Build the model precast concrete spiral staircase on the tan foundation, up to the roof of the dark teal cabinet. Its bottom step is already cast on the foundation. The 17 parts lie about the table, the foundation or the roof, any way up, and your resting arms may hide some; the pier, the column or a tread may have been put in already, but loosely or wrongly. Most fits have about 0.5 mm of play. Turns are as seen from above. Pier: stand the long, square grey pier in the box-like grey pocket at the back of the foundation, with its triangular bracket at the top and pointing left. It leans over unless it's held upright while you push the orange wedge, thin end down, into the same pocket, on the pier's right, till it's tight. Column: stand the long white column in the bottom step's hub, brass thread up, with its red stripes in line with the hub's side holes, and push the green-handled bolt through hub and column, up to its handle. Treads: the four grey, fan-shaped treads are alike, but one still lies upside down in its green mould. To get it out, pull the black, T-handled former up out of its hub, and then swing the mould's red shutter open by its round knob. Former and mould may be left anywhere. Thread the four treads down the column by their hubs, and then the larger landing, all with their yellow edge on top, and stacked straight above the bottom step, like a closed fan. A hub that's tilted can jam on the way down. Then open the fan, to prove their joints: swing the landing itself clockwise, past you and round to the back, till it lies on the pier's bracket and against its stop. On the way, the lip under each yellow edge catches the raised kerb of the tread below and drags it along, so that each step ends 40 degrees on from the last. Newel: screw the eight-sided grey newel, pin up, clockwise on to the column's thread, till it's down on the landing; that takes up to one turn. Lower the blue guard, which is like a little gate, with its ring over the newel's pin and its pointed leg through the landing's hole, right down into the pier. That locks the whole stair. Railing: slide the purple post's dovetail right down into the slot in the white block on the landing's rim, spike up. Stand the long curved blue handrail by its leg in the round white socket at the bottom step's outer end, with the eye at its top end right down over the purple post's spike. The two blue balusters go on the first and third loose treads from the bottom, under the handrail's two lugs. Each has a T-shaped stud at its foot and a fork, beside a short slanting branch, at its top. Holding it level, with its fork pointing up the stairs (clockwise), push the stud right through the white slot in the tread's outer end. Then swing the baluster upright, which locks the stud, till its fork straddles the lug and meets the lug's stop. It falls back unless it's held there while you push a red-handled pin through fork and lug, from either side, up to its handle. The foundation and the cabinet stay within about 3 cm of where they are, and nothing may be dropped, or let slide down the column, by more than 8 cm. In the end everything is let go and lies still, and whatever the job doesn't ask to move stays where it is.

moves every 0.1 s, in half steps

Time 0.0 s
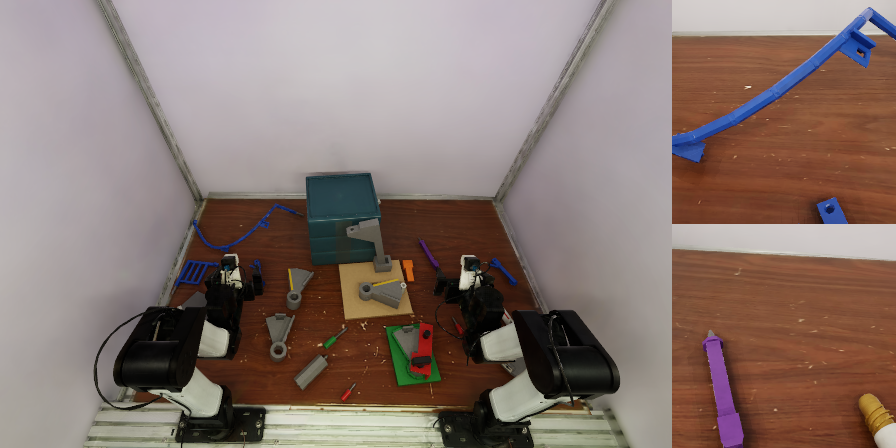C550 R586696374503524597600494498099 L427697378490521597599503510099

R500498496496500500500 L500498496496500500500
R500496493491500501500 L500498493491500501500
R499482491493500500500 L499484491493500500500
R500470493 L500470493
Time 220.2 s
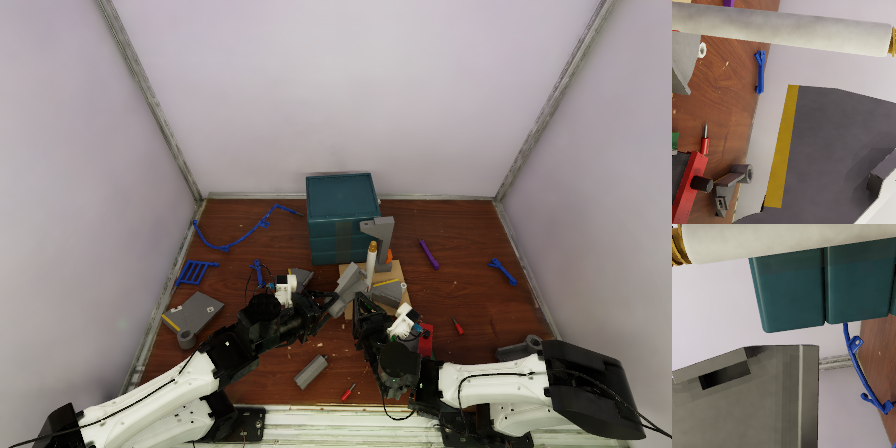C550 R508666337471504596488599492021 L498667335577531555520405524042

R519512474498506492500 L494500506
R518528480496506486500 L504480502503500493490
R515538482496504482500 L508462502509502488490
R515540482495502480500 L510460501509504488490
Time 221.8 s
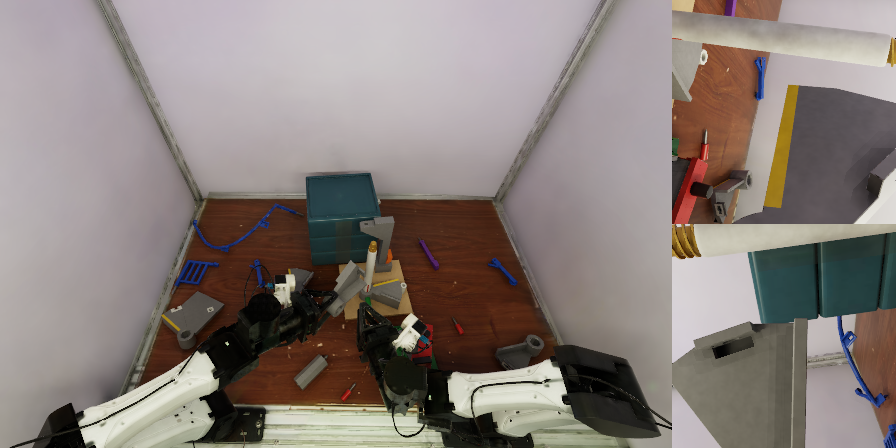C550 R511667331472506596490599491021 L498665336577529556519405524042

R500504500
hold
hold
hold
L499496498508506509490
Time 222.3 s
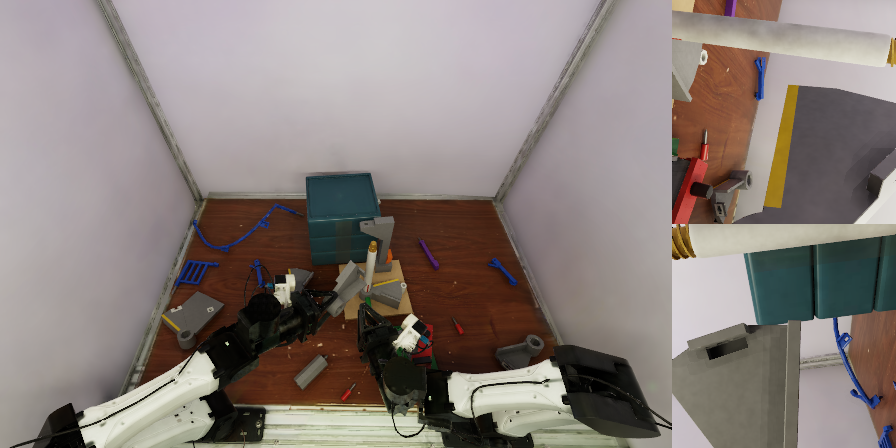C550 R511667331472506596491599491021 L498665336577529556519405524042

L497490495518512517490
L498474497529518524490
L499464494538522528490
L501458497544524529490
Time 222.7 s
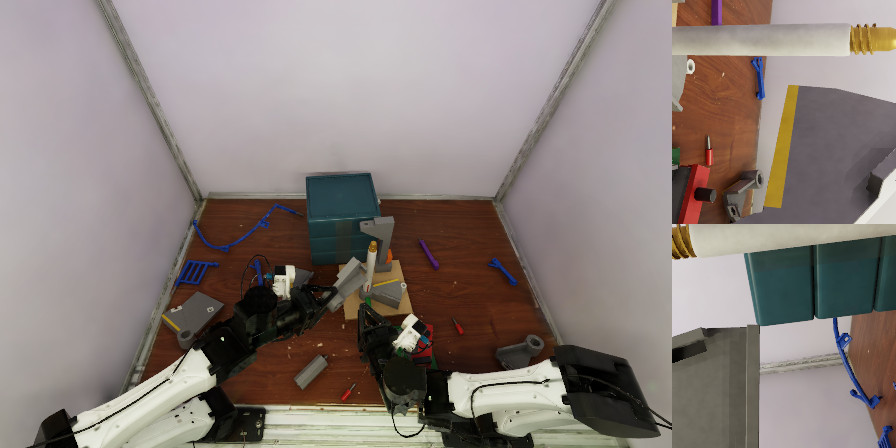C550 R511667331472506596491599491021 L498659337579528555527404509042

L503458498547524530490
L507462503548524532490
L510468505546524533490
L515476512546524533490
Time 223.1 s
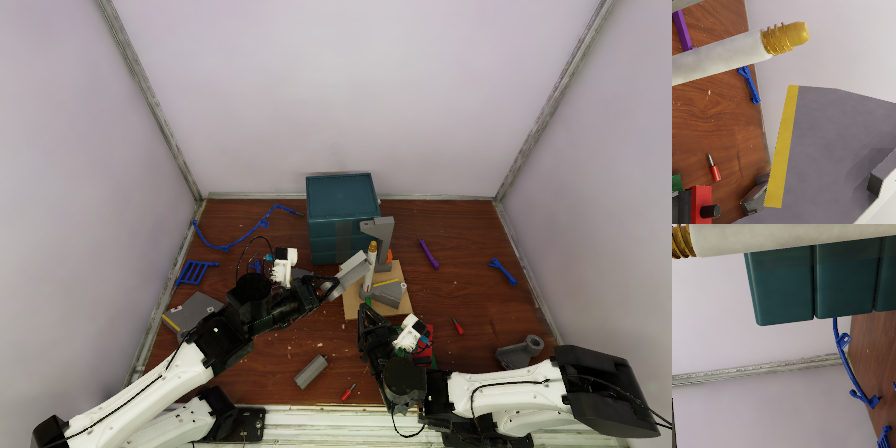C550 R511667331472506596492599491021 L498650338581524554537409484042

L516480514546524533490
L518482515545522531490
L521480515544522529490
L522478517545522527490
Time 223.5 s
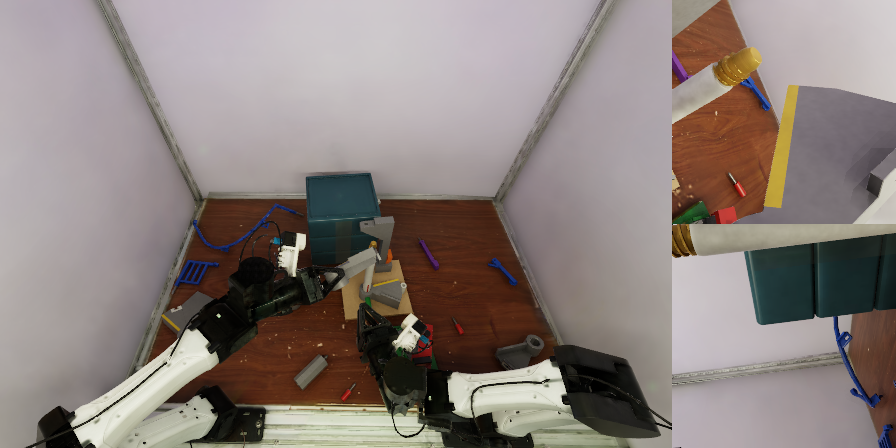C550 R511667331471506596491599491021 L501645341583522551545420461042

L523480521545522527490
L526482524546520526490
L530482526546520526490
L534482528548522525490
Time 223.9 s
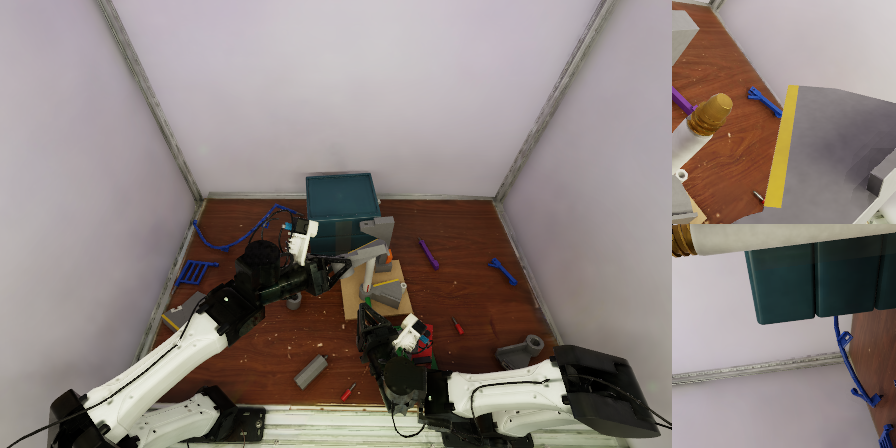C550 R511667331471506596491599491021 L505641346585521548549435442042

L536480532551520525490
L540478534552520524490
L543478535553520521490
L545478538555520520490
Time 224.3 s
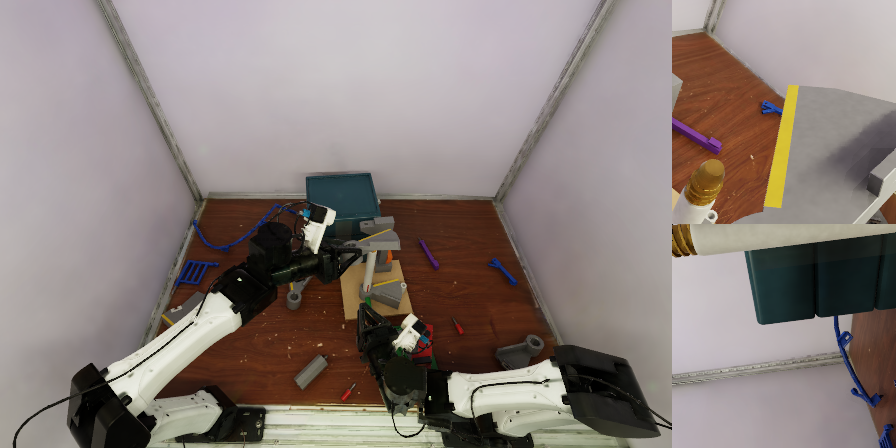C550 R511667331471506596491599491021 L510638352587520545550455425042

L546480540554520519490
L549480542554520519490
L551482541554520519490
L552484539552518515490
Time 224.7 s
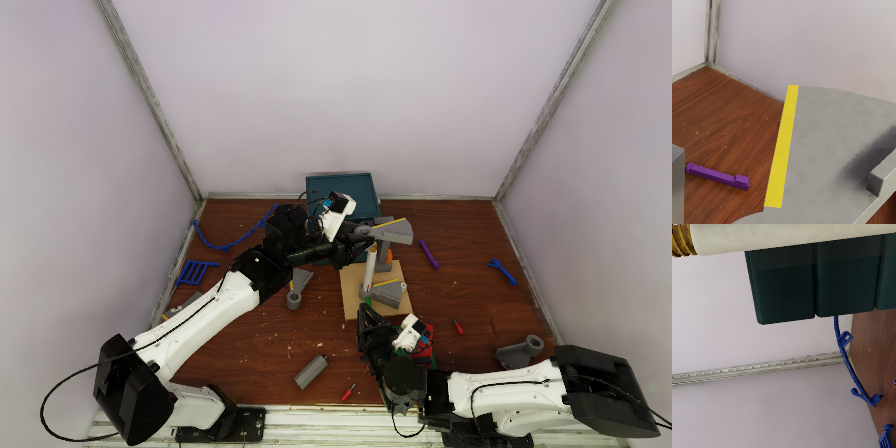C550 R511667331471506596491599491021 L518635359589518542545479413042

L549488533546516514490
L537494522534512510490
L530506514525510506490
L522518510518508503490
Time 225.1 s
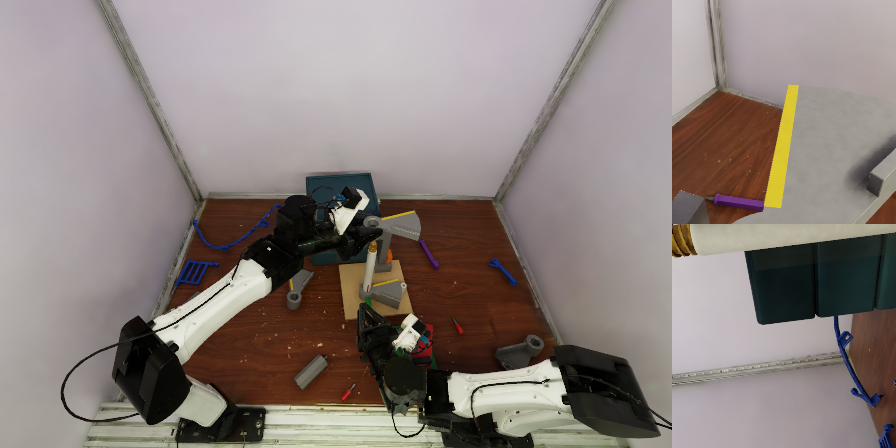C550 R511667331471506596491599491021 L522634364590516541542494410042

L520522506514506501490
L517528504508506502490
L512536500
L509544499
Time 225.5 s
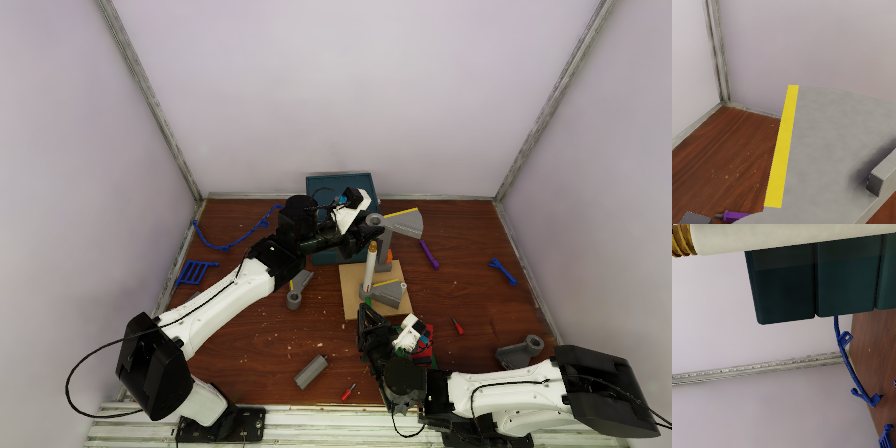C550 R511667331471506596491599491021 L523634365591512541541499409042

L510552496496504505490
L510554496494502506490
L510552496494502506490
L509544499494502506490
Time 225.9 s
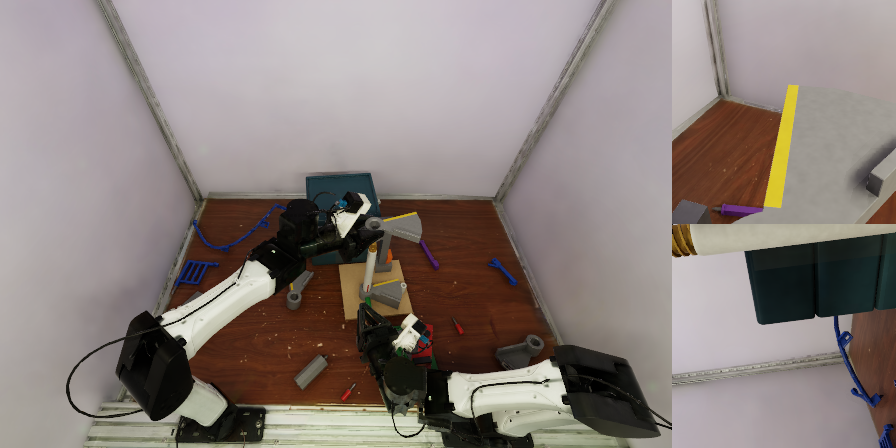C550 R511667331471506596491599491021 L523637365590513540541499409042

L507540500496502505490
L507536500496502505490
L509534499
L509536499496502505490
L509536499496502505490
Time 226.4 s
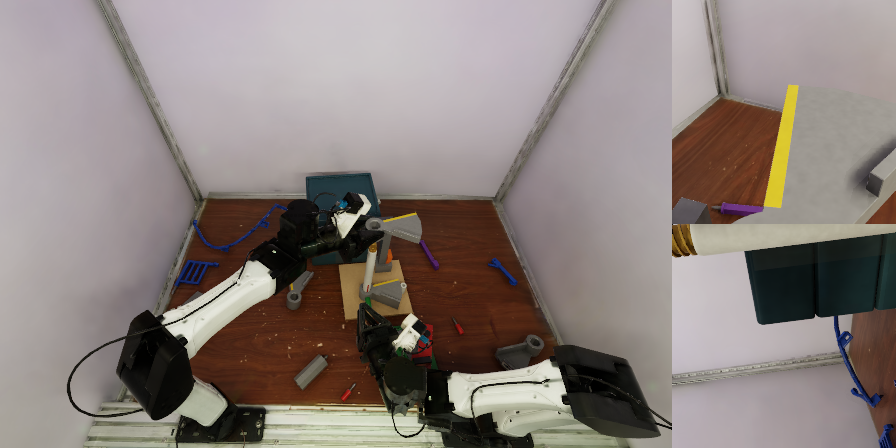C550 R511667331471506596491599491021 L523638365590514540541498409042

L506532499496502505490
L505522497
L504506495
L502498496
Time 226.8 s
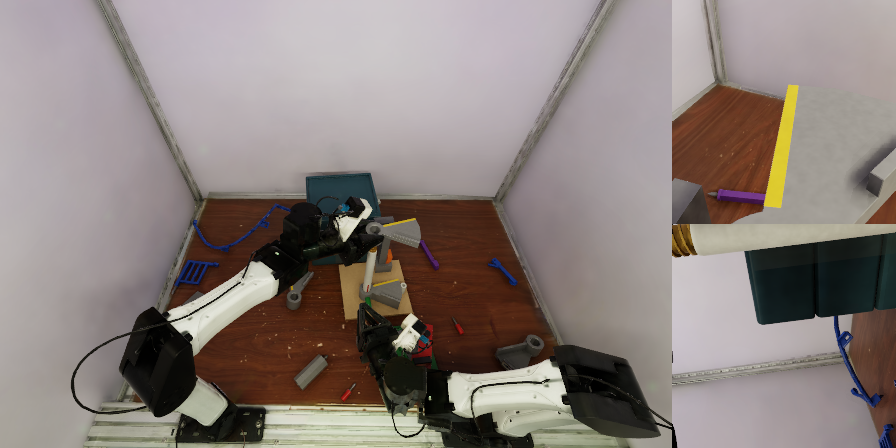C550 R511667331471506596491599491021 L524642365590516540541498409042

L502498496
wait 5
L500506500503500498490
L501512502504500495490
L501528502
L501534502502500499490
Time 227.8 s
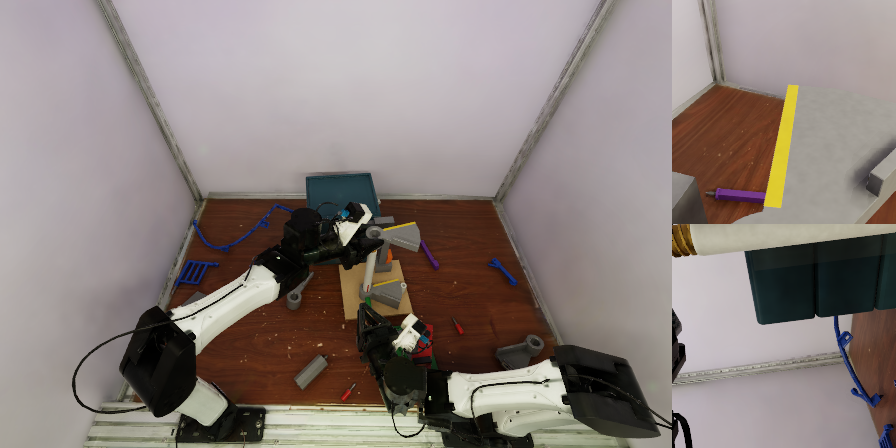C550 R511667331471506596491599491021 L524645364591515540540498408042

L499550503495500503490
L499564503488500507490
L498574501484498512490
L496578500481498514490
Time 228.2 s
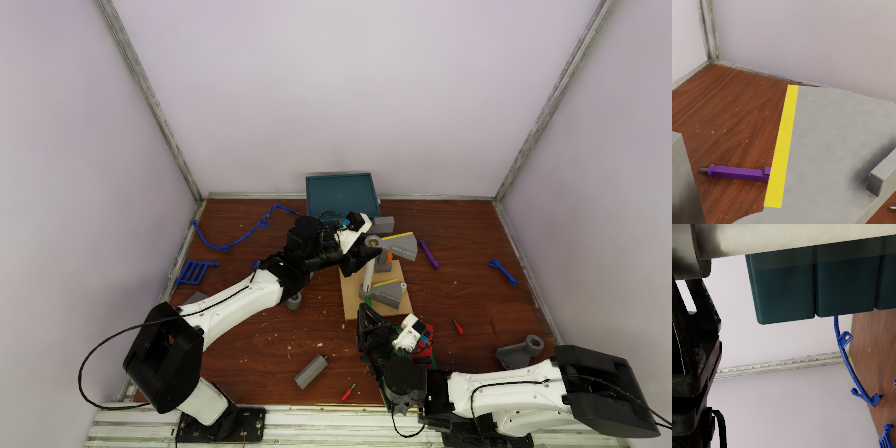C550 R511667331471506596491599491021 L524654364590519539540496409042

L493576500481498514490
L492580498479498515490
L493582497481498514490
L493588497482498513490
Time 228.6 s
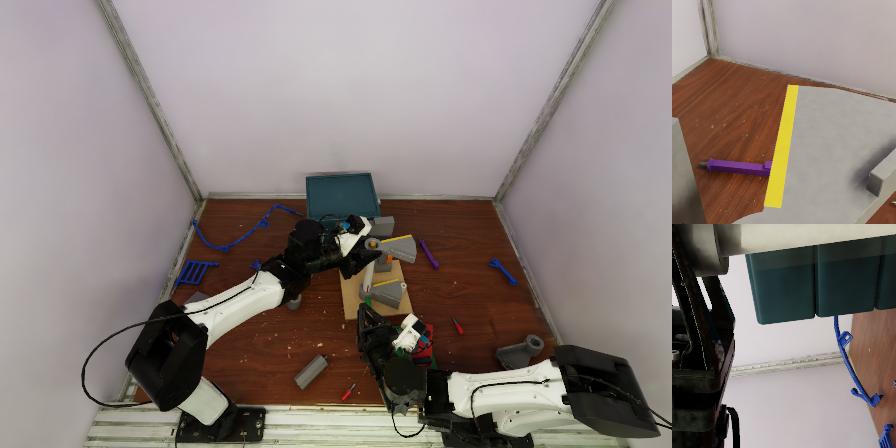C550 R511667331471506596491599491021 L524656364590519539540496409042

L492596498481498514490
L492604498479498515490
L492606498479498515490
L491606496479498515490
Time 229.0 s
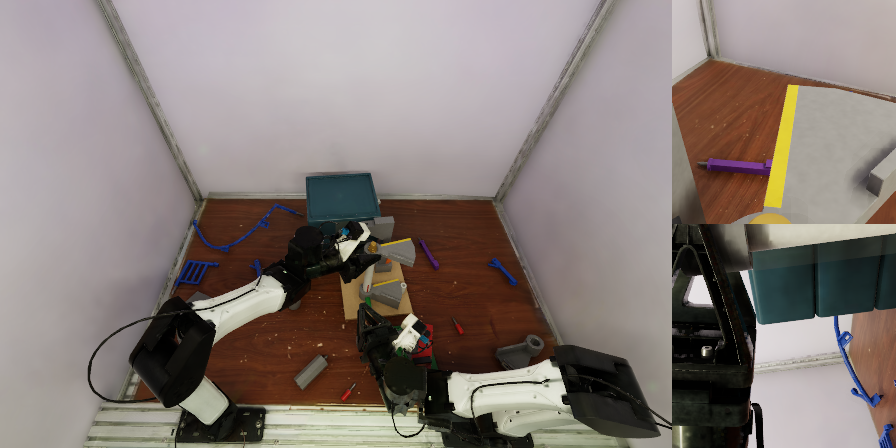C550 R511667331471506596491599491021 L524660364591517539540498408042

L491616496479498515490
L491624496477498516490
L491630496477496516490
L490630495477496516490
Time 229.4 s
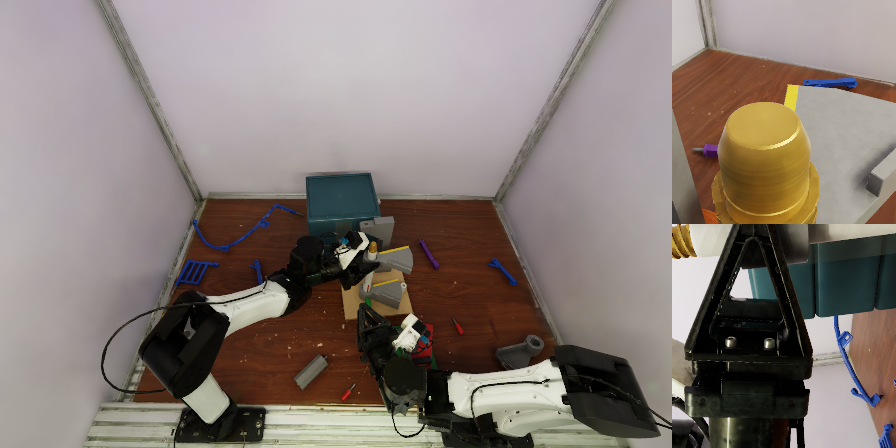C550 R511667331471506596491599491021 L524669364591516539540498408042

L488630496479496515490
L488632496477496516490
L489632493477498516490
L488630491477498516490
